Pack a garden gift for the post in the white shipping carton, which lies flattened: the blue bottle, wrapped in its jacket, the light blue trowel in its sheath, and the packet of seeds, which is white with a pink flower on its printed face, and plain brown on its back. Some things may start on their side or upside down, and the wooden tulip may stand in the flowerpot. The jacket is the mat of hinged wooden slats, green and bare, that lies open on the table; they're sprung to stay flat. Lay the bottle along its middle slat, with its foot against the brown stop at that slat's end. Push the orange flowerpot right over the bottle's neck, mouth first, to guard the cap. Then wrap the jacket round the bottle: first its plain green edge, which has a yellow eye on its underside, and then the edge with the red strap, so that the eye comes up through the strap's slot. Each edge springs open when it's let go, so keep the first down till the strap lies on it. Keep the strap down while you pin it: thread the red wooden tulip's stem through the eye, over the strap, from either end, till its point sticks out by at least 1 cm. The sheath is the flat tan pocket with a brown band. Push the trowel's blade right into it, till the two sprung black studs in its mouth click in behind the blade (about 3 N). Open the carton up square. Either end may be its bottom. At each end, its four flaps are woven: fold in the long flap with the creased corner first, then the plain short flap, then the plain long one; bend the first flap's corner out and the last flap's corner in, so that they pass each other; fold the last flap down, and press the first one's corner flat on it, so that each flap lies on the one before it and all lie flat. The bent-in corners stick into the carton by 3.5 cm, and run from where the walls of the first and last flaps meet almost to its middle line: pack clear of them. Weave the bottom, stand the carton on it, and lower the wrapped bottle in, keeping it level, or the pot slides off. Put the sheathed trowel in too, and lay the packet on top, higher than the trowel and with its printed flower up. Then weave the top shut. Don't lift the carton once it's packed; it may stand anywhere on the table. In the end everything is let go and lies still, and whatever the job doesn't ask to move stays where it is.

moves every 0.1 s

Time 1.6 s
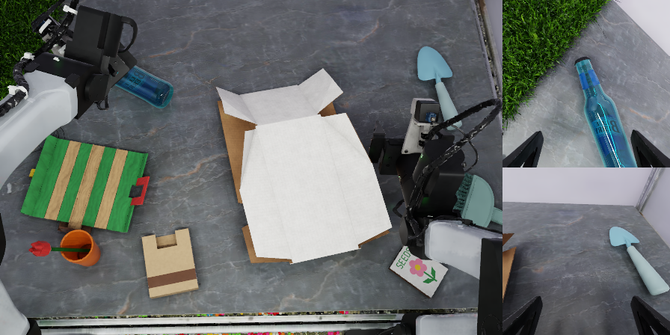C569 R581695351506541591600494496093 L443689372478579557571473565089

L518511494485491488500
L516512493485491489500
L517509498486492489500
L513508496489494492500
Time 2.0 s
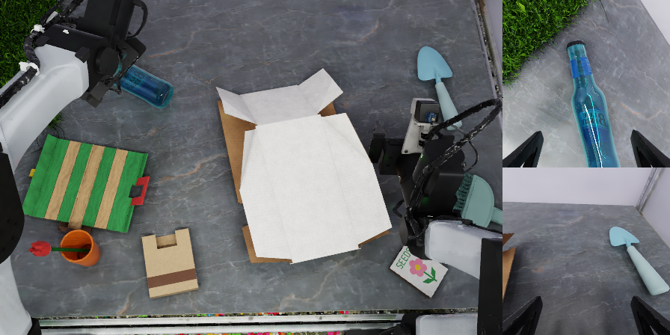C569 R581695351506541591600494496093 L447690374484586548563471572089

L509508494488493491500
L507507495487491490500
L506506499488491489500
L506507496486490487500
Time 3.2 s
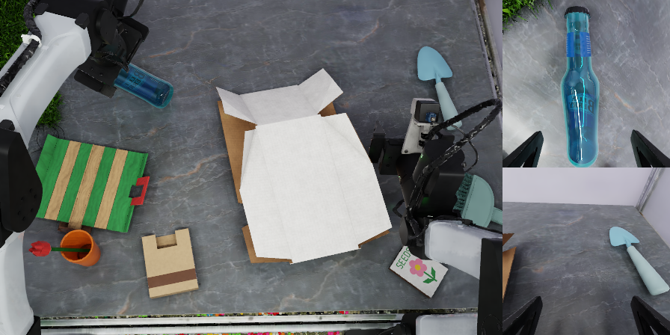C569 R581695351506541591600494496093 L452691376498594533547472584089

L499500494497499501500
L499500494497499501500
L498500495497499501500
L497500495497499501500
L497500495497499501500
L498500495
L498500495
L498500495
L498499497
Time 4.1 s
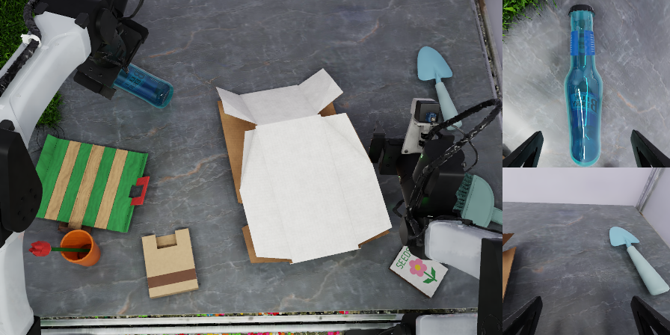C569 R581695351506541591600494496093 L452691375498595531547473584089

L499500498
hold
L499501499
hold
L499501499
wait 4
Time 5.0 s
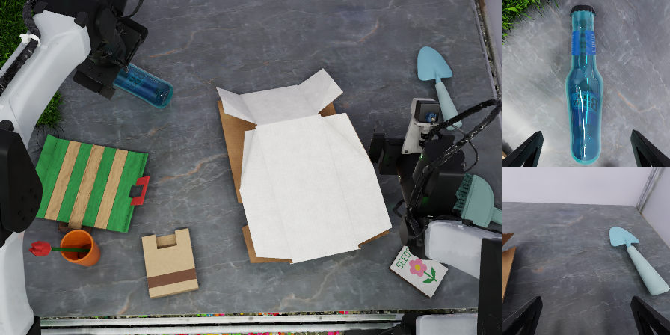C569 R581695351506541591600494496093 L452691375498595531546474585089

hold
L499502500
L499503500
L499503500
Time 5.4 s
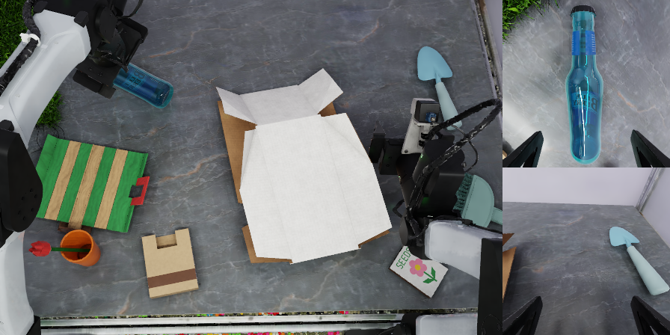C569 R581695351506541591600494496093 L452690375497595531546474585089

L499502500
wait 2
L497516503500498501500
L495531506499497502500
L494537507499497502500
L496542507498499501500
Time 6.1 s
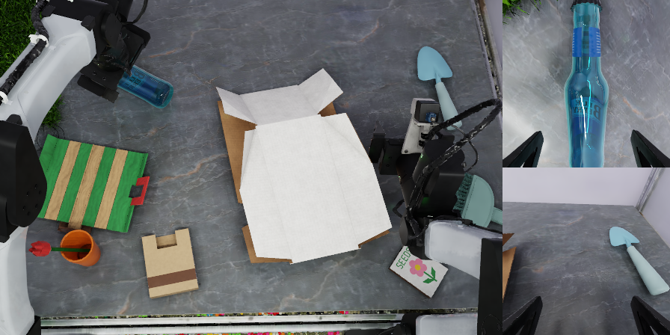C569 R581695351506541591600494496093 L452697376497596529545476586089

L498536508499500500500
L499527509501501499500
L498523508
L498520507
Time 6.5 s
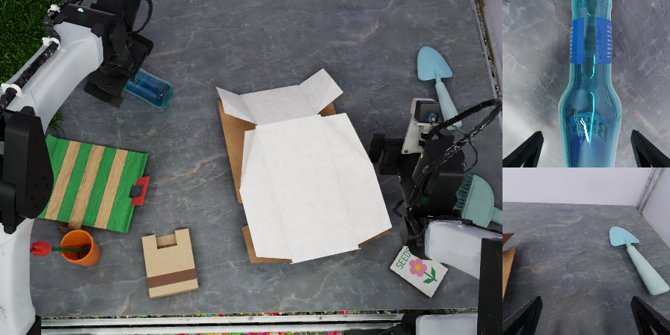C569 R581695351506541591600494496093 L452705378496596529545476586089

L497519506
L497517504
L499506502501501500500
L501496501
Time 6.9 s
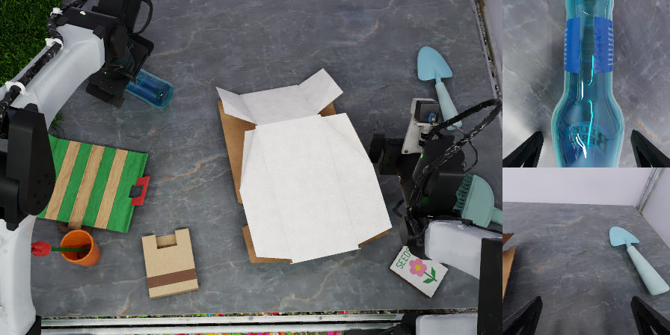C569 R581695351506541591600494496093 L452707379497596529545475586089

L500496501502501500460
L500496501502501500460
L500496501502501500460
L500497500501501500460
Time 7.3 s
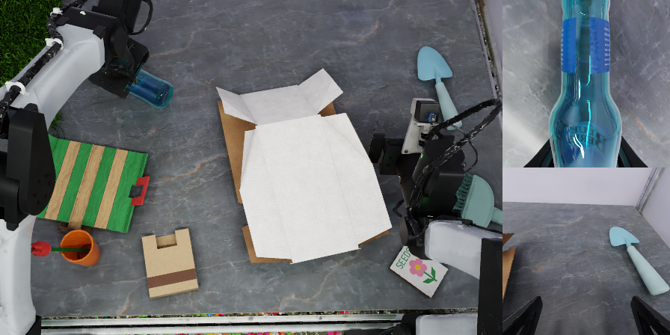C569 R581695351506541591600494496093 L452707379497596529545475586052

L500496500501501500460
L500497500501501500460
L500497500
L500497500
L500497500
L500497500
L500497500
L500497500
L500497500
L500497500
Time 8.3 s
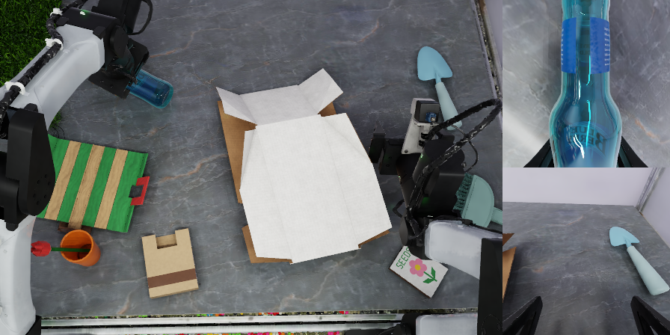C569 R581695351506541591600494496093 L452707379497595530545475586052

L500497500
L500497500
L500497500
L500497500
L500497500
L500477500501500500490
L499457500502500500490
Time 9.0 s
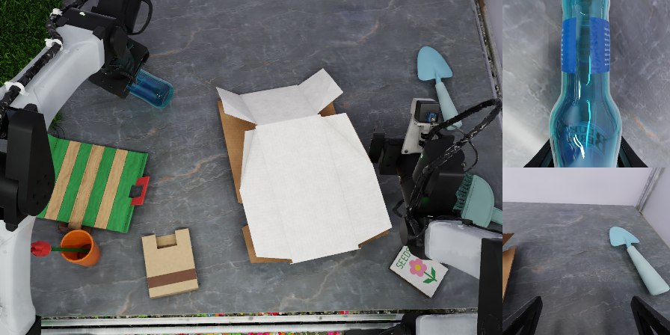C569 R581695351506541591600494496093 L452707378497596529545476586052

L499448499502504500490
L499440503504508499490
L498446498504514499490
L496454489502519501490
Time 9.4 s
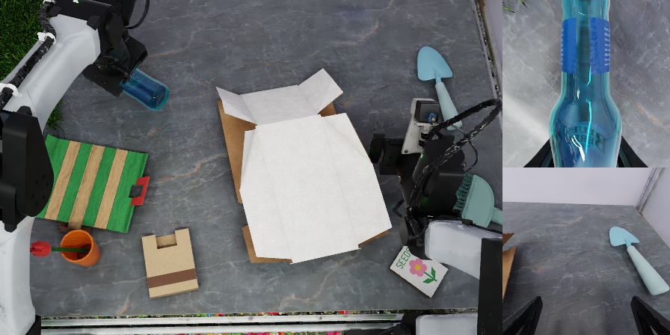C569 R581695351506541591600494496093 L452702376497597524552481583052

L495455485504522502490
L495456485507523502490
L495459479507524501490
L494460475507525501490
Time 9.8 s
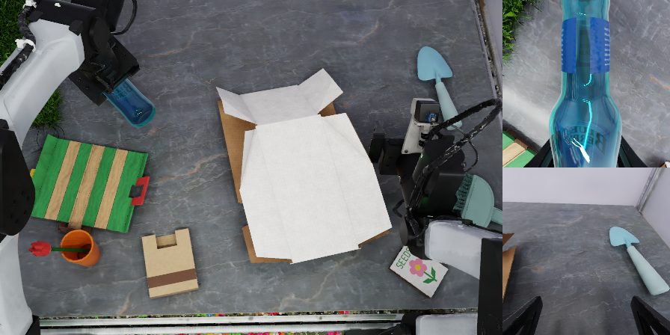C569 R581695351506541591600494496093 L449695366499598521572486568052

L493462473507525501490
L493464472508525502490
L496469484508518500490
L496473483508518500490
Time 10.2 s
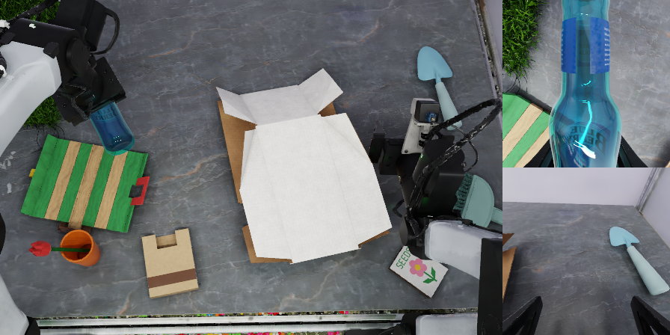C569 R581695351506541591600494496093 L446691354501598520586489550052

L495476481507519500490
L496479483506516500490
L495479480505516501490
L495480478504517501490
